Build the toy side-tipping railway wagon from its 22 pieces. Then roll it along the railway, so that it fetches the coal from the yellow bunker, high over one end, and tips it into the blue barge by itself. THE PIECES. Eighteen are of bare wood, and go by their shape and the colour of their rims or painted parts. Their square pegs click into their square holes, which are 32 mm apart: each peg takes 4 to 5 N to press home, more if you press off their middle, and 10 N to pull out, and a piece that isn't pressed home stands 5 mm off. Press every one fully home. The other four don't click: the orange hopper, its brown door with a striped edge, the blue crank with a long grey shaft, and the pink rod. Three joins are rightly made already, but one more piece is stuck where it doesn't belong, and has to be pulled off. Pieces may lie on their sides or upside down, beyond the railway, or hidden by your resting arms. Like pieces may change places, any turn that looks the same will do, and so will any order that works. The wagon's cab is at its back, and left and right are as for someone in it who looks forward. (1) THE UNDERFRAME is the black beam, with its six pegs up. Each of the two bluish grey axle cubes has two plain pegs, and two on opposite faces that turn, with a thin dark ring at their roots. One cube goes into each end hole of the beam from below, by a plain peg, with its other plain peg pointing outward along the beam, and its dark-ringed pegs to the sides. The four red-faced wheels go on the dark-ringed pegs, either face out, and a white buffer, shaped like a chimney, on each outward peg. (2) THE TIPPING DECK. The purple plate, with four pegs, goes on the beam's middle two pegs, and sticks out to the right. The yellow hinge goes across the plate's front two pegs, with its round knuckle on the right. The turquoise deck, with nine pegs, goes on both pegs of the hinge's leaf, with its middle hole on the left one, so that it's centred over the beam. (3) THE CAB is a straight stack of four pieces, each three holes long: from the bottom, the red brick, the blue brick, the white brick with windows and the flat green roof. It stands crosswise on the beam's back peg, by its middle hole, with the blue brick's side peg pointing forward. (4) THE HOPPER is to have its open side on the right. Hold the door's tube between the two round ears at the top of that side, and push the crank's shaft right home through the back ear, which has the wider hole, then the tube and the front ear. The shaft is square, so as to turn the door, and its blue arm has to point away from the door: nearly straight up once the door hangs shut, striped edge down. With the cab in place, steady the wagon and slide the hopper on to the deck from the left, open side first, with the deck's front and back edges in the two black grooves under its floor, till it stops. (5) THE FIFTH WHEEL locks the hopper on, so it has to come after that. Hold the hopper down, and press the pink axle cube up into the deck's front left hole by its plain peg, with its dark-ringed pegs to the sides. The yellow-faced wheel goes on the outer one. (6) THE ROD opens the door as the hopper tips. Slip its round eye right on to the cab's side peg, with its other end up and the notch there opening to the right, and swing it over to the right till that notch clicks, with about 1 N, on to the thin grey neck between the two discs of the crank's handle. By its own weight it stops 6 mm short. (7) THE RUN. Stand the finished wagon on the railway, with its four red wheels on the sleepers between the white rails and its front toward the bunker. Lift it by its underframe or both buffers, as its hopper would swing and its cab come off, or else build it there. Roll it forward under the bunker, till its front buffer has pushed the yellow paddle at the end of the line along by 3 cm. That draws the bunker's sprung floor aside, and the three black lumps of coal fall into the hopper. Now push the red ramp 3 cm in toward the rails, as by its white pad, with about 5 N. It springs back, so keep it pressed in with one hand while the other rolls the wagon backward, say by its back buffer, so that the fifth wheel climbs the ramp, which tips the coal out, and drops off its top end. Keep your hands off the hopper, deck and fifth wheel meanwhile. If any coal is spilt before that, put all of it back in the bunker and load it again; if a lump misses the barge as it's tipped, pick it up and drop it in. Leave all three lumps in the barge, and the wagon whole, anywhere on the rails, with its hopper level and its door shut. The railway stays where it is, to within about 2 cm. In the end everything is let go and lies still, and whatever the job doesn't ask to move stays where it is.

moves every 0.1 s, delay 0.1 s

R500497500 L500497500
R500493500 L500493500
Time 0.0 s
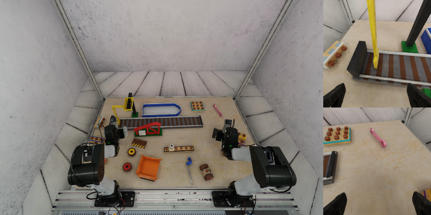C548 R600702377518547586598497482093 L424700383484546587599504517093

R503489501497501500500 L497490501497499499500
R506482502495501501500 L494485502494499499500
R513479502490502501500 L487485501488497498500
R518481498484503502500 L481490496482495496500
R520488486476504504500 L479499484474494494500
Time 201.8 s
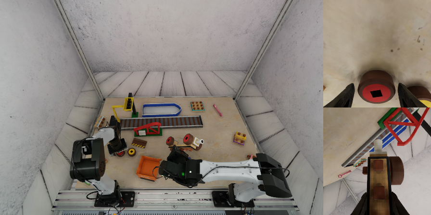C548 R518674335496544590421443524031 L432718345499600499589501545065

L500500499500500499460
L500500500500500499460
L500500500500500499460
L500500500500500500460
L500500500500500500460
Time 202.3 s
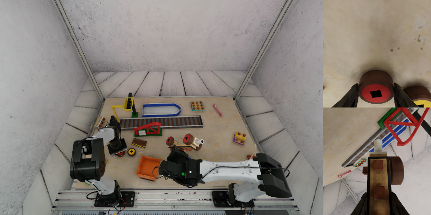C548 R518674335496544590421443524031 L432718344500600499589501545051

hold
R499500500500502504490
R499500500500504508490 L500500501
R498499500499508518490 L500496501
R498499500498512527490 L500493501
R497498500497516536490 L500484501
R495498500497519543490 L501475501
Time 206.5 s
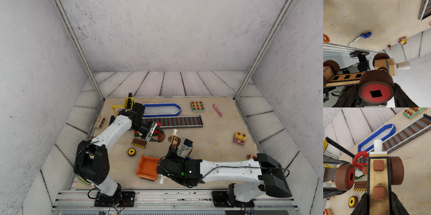C548 R514674333487543589584552487031 L500671346581557486539466585051

R492497499500500504490 L505488500502502496490
R492497499500500504490 L505488500502502496490
R492497499500500504490 L505488500502502496490
R492497499500500503490 L505488500502502496490
R492497499500500503490 L505488500502502496490
R494498500 L505488500501502496490
R495501500 L505488500502502496490
R496501500 L505488500502502496490
R496501500 L505488500502502496490
R496501500 L505488499502502496490
R496501500 L505488500502502496490
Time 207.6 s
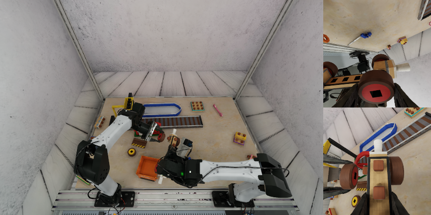C548 R512673333486542590583554487031 L500671346581557486539466585051

R496501500 L504489499501501496490
R496501500 L504490499501501496490
R496501500 L503491499501501497490
R497501500 L503491499501501497490
R498500500 L503491500501501497490
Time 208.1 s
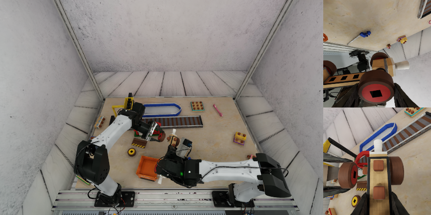C548 R512673333486542590583554487031 L500670346581556486539465585051

L503491500501501497490
L503491500501501497490
L503491500501501497490
L506493499502501497490
L509495499502502497490
L509497499502502498490
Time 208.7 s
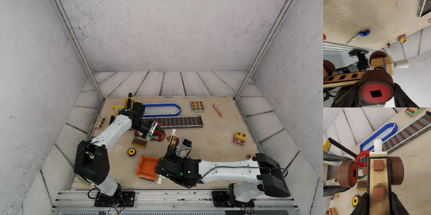C548 R512673333486542590583554487031 L501669346582555485539464585051

L509499499
L509501500502500499490
L509502501
L506503501
L502504501
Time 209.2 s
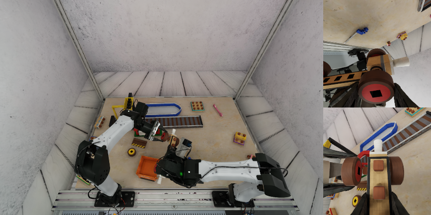C548 R511673333486542590583554487031 L504669345583554485541462583051

L500505500
L499505499
L499505499
L499505499
L499505499
L499505499
L499505499
L499505499
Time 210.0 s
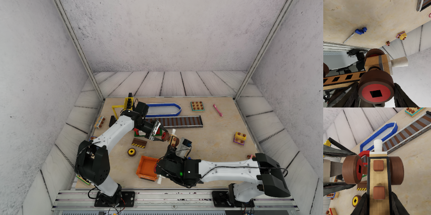C548 R511673333486542590583554487031 L505669346583554485540461583051

L499504499
hold
hold
hold
hold
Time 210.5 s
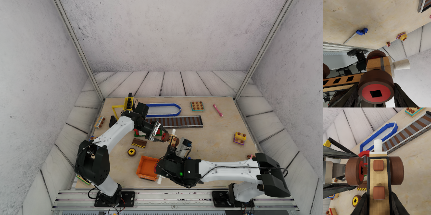C548 R511673333486542590583554487031 L505670346583554485540462583051

L500500499502501500490
L501500499503501500490
L503501499503501500490
L505502499
L504500499
L502500499
hold
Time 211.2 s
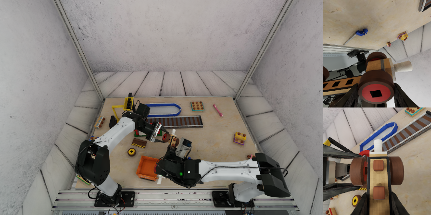C548 R511674333486543589583554487031 L506671345583554485541461582051

L499498500
L499498500
L499498500
L499498500
L499498500
L499498500
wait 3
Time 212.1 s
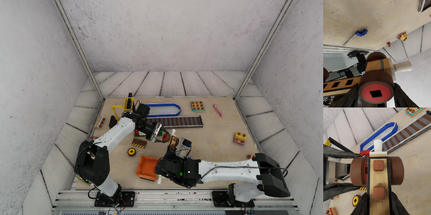C548 R511674333486542589583555487031 L506671345582555486541460582051

hold
R500499500 L501500499
R499498500500500501490 L502501499
R494493500501500505490 L503503498499500500490
R489489500501499508490 L505505496498501501490
R483480499502498513490 L507508494497502501490
R476471498503498519490 L509511492497503501490
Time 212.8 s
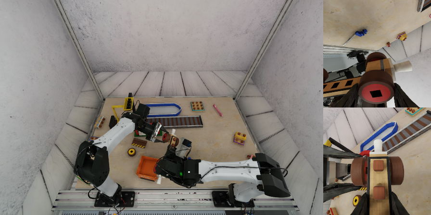C548 R511673333486542589583555487031 L506671345583555486540460582051

R469461498504497526490 L511514490496504501490
R463451497504497532490 L512516488495504502490
R464453497504497530490 L511517488495504503490
R465454497504496528490 L510517488495504503490
R465454497505496528490 L511517487494505502490
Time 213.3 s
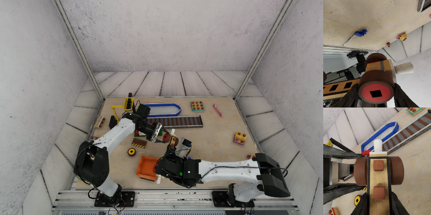C548 R511673333485542590582556487031 L507671345583555487540459582051

R464453497505496529490 L511516486494505502490
R463451497505497531490 L512515486494505501490
R463450497504497533490 L512514487494505501490
R474466498503498523490 L509511491496504501490
R485482499502499513490 L506508495497502501490
R495493500501500504490 L504504498499501501490
R505504501500501497490 L502501501500500500490
R505504500 L502501501
R504503500 L502501500
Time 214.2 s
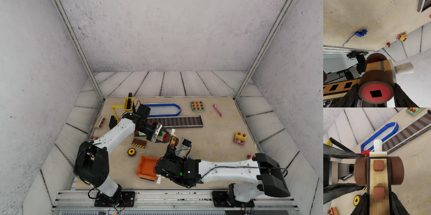C548 R511673333486542589582555487031 L507671345583555487540459582051

R504503500 L502501500
R504503500 L502501500
R504503501 L502501500
R504503500 L502501500
R503503500
R503503501
R503503501
R503502501
R503502500
R503503500
R503503500
R503503500
R502503500
R502503500
R502503500
R502503500
R502503500
R502502500
R502502500
R502502500
R502502500
R502502500
R502502500
R502502500 L500500500500500500522
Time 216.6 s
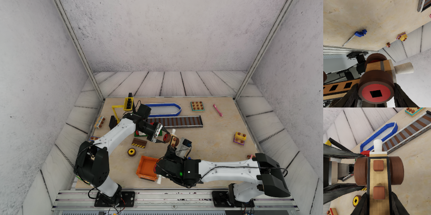C548 R511673333486542590583555487031 L507672345583555487540459582051

R501502501 L499500500500500500522
R501502500 L499500500500500500520
hold
hold
hold
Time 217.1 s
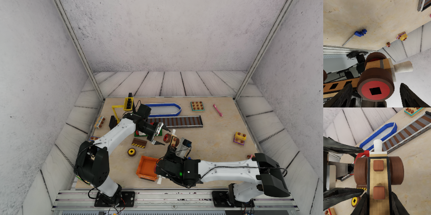C548 R512674333487543589583554487031 L507671345583555487540459582072

hold
L497499501
L494498502
L487494503
L482489504
R506498507499501499490 L476483506
R511497514498503498490 L474480505
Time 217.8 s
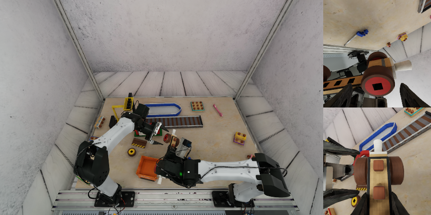C548 R512674333487543589583554487031 L504670346582555486540460583072

R526493527495507497490 L477483501
R539489538492510495490 L481487499
R553483542488512495490 L489492496
R559476541487512496490 L494495497
R555475534484508496490 L497496498
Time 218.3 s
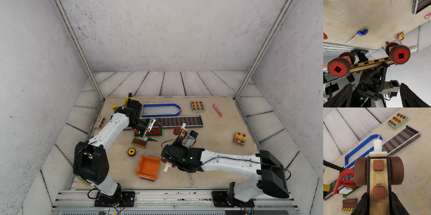C548 R527673347506548587583547469031 L497666347583555487540460582072

R549481528482503494490 L497496500
R526493521478492490490 L497495501
R508502517475482486490 L498495502
R485511516473470484490 L498495502
R470519517472463483490 L498495503
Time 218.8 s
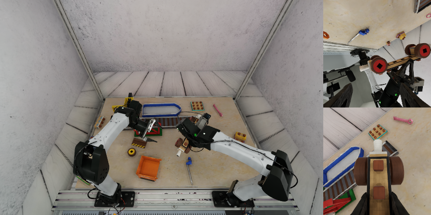C548 R544668361518563575584530455031 L497666346582555486541460582072

R464524517472457484490 L498495503
R463522519473454486490 L498495503
R464519520476451490490 L498495502
R464517520478449492490 L498495503
R465517519481446496490 L498496502
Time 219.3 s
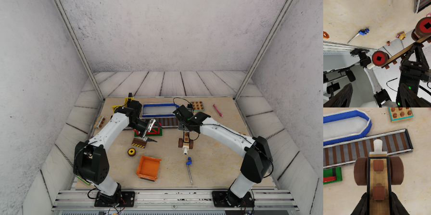C548 R535678371504583556600500492031 L497666346582555486541459582072

R464516519483445498490 L498497502
R466516519486443502490 L498497502
R466514520488443505490 L498497502
R469512519492442509490 L498497502
R471510519495442512490 L498497502
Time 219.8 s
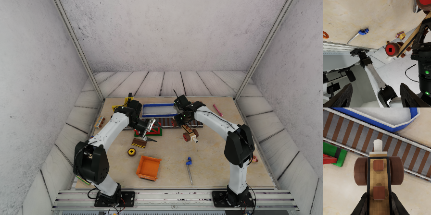C548 R528687383484592534588498547031 L497665346582555486541459582072

R474508518499442515490 L498497502
R475506519502443518490 L499498501
R477504518506444521490
R480502517509445524490
R484499514512449526490
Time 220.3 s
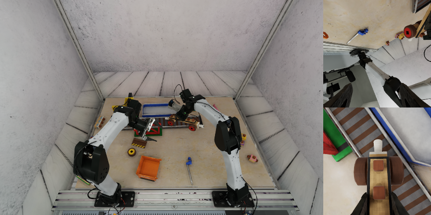C548 R525696397459590516546505589031 L497665347583555486541459582072

R486495512514453527490
R487490505512462525490
R485486500511469523490
R484482494506478519490
R484481492503485516490
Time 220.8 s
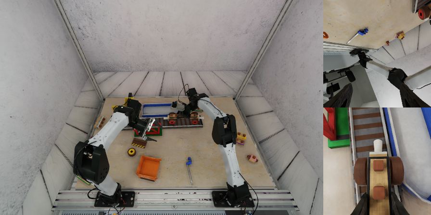C548 R527701405440580507506496600031 L497665347583555486541459582072

R484481491501490513490
R486483491499492512490
R487484491498494511490
R487484491498494511490
R487484492498494511490
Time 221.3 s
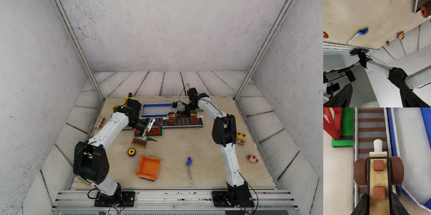C548 R526700405438578506500493600031 L497665347583555486541459582072

R487484492498494511490
R487484492498495511490
R487485492498495511490
R487485492498495511490
R487485492498495511490
R487485492498495511490
R487485492498495511490
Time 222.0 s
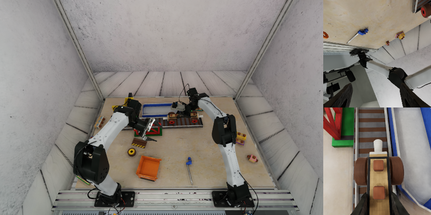C548 R526700405438578505500493600031 L497665347583555486541459582072

R488485492498495511490
R490487493498496509490
R492489495498497507490
R494490496499497506490
R494490496499498506490
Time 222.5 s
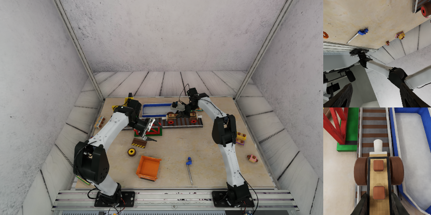C548 R524699404434575503498494600031 L497665347583555486541459582072

R494491496499498506490
R494491496498498506490
R494491497499498505490
R495491497499498505490
R495491497499498505490
R495491497499498505490
R495495497499498505490
R495498497499498505490
R496501498499499505490
R497505499499499504490
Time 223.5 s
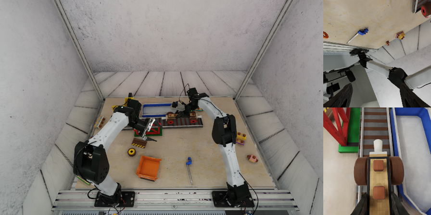C548 R524698404433574503497493600031 L497665347583555486541459582072

R497507498499499503490
R497508498499499503490
R498508498499499503490
R498506498499499503490
R498502499499499503490
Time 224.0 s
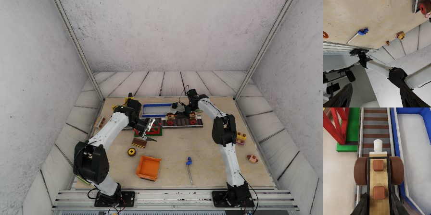C548 R523701404432574502496493600031 L497665347583555486541459582072

R497501498499499503490
R498501498499499503490
R498501498499499503490
R498501498499499503490
R498501497498499503490
R498501497498499503490
R498501497498499503490
R497501497498499503490
R497501497498499503490
R498502497498499503490
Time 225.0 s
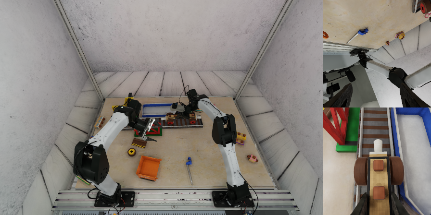C548 R523701404432573503496493600031 L497665347583555486541459582072

R498502498
R498502498
R498502498
R499502498
R499503498
R498503498
R498503498
R499503498
R499503498
R498503498
R498503497
R499503498
R499503498
R499506498
R498509498
R498512498
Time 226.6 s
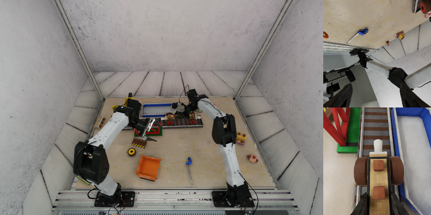C548 R523700404431572502496493600031 L497665347583555486541459582072

R499513497
R499511498
R499508498
R498504499
R498504499
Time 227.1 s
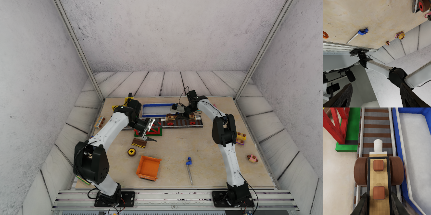C548 R523703404431572502496493600031 L497665347583555486541459582072

R498505498
R498505498
R499504498
R499505498
R499505498
R498505498
R498505498
R499505498
R499505498
R499505498
R498505498
R498505498
R499505498
R499505498
R499505498
R498505498
R498505498
R498505498
R499505498
R499505498
R499504498
R499505498
R499505498
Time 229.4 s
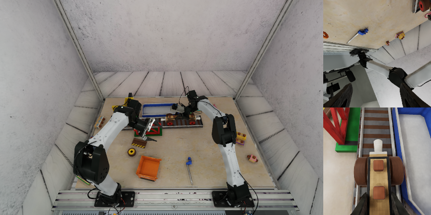C548 R523703404431572502496493600031 L497665347583555486541459582072

R499505498498500501527
R499506497498500501527
R499506497498500501524
R500507497
R501507497
R502507497
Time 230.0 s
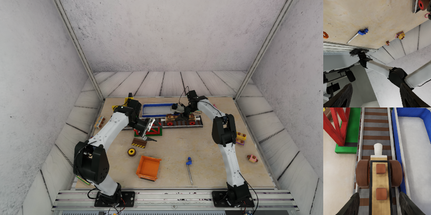C548 R522702404429571502495492600056 L497665347583555486541459582072

R502507497
R502507497
R501507497
R501507496
R501507497
R502507497
R502507497
R501507497
R501507497
R501507497
R502507497
R502507497
R502507497
R501507497
R501507497
R501507497
R501507497
R502507497
R501506497
R501505498
R501504499
R501504499
R503501499499500499536
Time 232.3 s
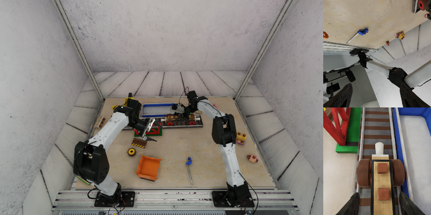C548 R522703403429571502495493600056 L497665347583555486541459582072

R505498499499500499536
R509490498498500499520
R513483498
R521469499497506498500
R527460498495511497500
